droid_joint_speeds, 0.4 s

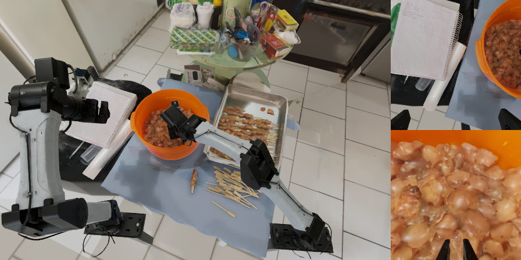R joints 55 149 136 -45 20 29, 401 143 57, 57 21 -80, 35 -94 0, 15. L joints 14 76 97 -83 5 12, 276 390 307, 48 3 -88, 1 -100 -3, 95. Camera -105 41 853, 53 3 -85, 7 -100 1

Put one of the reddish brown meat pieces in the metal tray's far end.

[0.01, -0.07, 0.17, -0.11, 0.00, -0.01, 0.89, 0.00, 0.00, 0.00, 0.00, 0.00, 0.00, 0.00]
